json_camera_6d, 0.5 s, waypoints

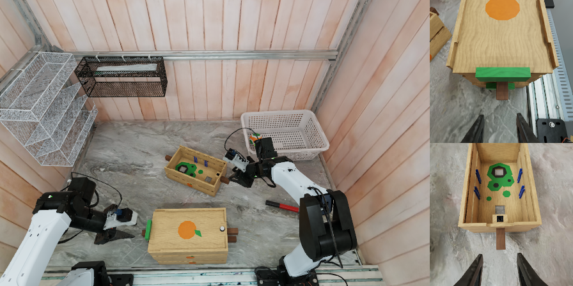R 71 123 889, -64 23 73, 42 -70 58, 39. L -257 269 705, 70 44 56, 2 77 -64, 33. Camera 882, 0 -63 -77
{"right": {"position": [0.071, 0.123, 0.889], "rotation": [-0.647, -0.679, -0.347, 0.419, -0.697, 0.582], "gripper": 0.039}, "left": {"position": [-0.257, 0.269, 0.705], "rotation": [0.709, -0.460, -0.534, 0.021, 0.771, -0.636], "gripper": 0.033}}

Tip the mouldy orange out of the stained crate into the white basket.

{"right": {"position": [0.064, 0.121, 0.880], "rotation": [-0.672, -0.694, -0.258, 0.426, -0.647, 0.632], "gripper": 0.040}, "left": {"position": [-0.257, 0.270, 0.705], "rotation": [0.710, -0.460, -0.533, 0.022, 0.771, -0.637], "gripper": 0.034}}
